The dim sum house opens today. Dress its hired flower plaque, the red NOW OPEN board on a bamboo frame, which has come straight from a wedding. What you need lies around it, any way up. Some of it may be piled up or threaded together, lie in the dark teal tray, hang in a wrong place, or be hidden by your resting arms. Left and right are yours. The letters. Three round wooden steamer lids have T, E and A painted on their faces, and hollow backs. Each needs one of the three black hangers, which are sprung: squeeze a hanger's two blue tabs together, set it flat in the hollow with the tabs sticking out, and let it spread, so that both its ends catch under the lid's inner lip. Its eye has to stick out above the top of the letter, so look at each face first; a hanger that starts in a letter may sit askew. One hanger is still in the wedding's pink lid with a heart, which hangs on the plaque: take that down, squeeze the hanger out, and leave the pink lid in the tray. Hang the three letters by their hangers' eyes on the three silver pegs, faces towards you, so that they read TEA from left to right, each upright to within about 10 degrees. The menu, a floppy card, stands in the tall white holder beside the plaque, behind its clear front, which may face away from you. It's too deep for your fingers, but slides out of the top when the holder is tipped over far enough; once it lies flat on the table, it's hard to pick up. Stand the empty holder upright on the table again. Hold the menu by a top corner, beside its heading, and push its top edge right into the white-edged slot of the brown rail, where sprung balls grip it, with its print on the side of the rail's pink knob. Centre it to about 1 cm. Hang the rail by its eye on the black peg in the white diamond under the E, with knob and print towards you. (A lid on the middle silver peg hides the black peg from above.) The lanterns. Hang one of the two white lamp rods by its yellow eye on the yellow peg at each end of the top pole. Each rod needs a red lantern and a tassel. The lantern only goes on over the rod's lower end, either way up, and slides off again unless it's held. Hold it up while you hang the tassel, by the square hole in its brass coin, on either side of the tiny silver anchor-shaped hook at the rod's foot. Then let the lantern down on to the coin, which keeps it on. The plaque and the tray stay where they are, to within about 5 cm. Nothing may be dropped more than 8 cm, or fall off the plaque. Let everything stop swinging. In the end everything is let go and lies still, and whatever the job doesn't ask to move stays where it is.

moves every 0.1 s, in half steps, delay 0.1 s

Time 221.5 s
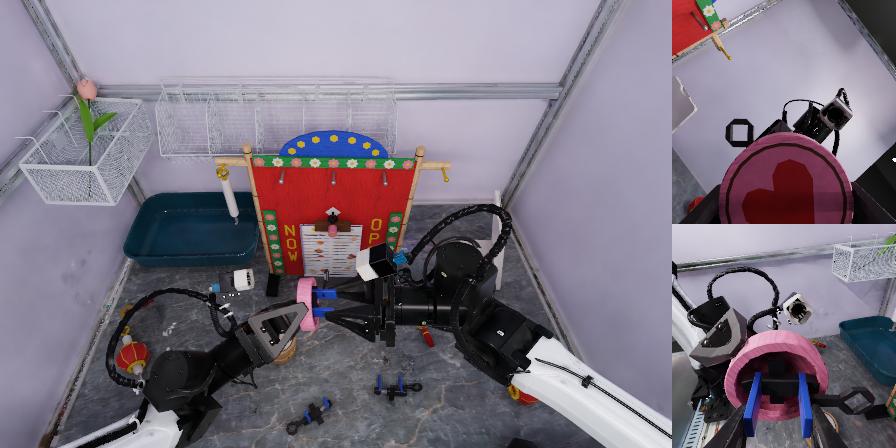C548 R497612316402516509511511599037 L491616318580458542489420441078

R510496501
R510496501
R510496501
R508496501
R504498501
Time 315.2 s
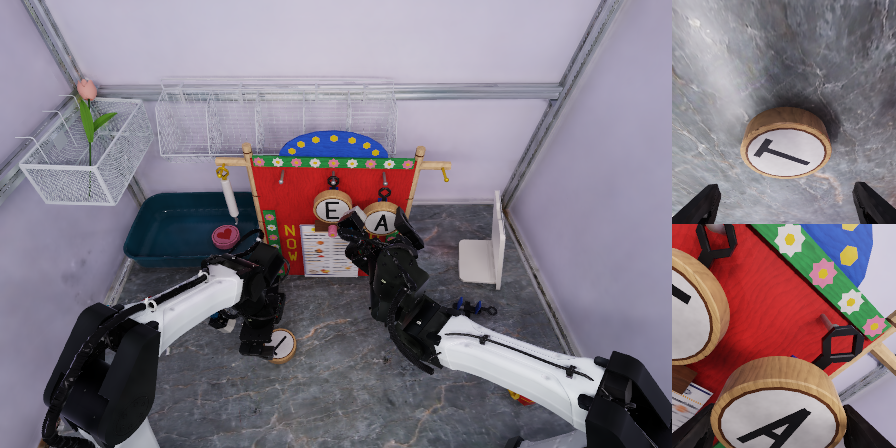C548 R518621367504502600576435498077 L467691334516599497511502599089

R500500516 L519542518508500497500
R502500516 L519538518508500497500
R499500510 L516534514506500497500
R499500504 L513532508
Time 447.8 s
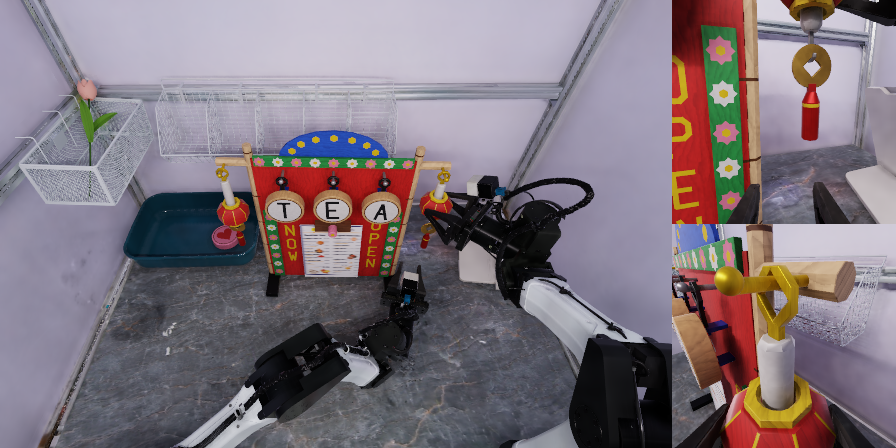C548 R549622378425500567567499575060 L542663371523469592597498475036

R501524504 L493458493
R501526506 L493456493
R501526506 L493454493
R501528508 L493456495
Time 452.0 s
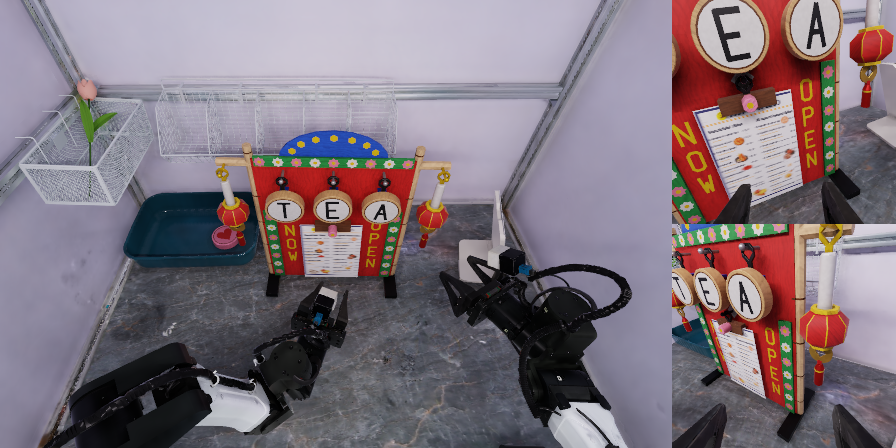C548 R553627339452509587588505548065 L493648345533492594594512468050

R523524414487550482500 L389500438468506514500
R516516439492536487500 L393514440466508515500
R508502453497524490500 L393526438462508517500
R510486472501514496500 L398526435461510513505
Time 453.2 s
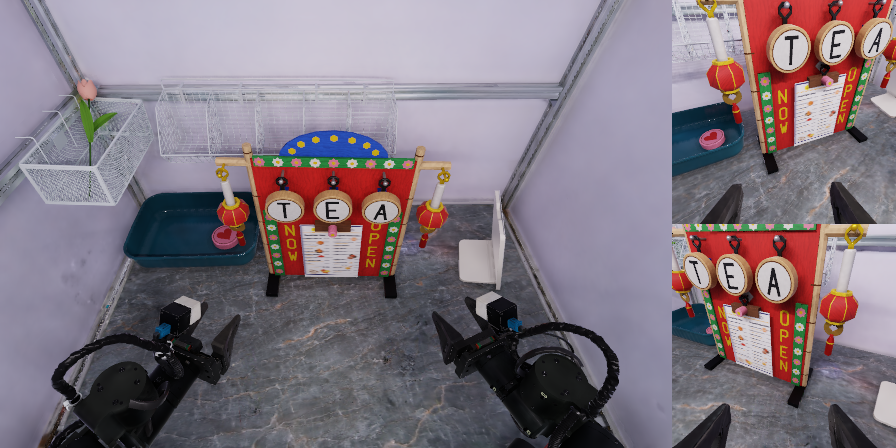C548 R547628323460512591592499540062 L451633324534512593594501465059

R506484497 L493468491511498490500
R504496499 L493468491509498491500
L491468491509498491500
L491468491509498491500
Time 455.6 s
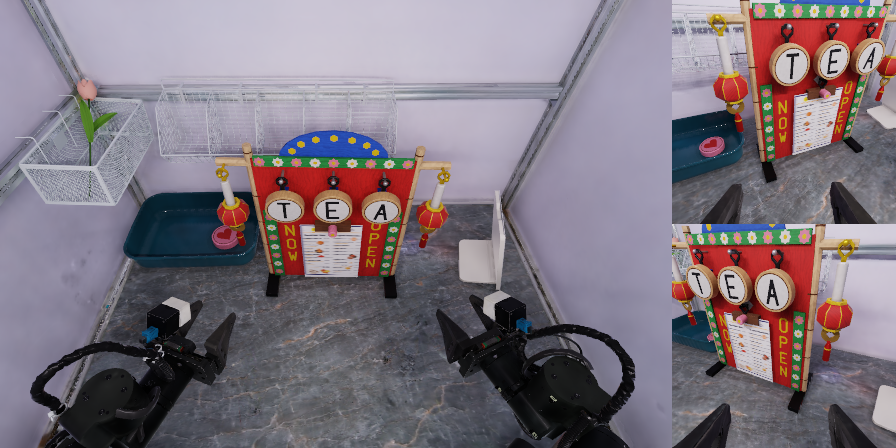C548 R548625323461510591592500540062 L450629323534506594594499466059

hold
hold
hold
hold
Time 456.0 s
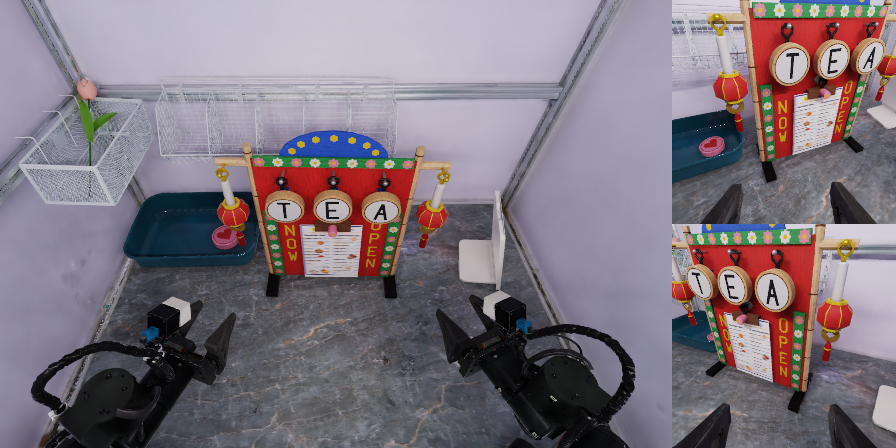C548 R548625323461510591592500540062 L450629323534506594594499466059

hold
hold
hold
hold
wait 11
done
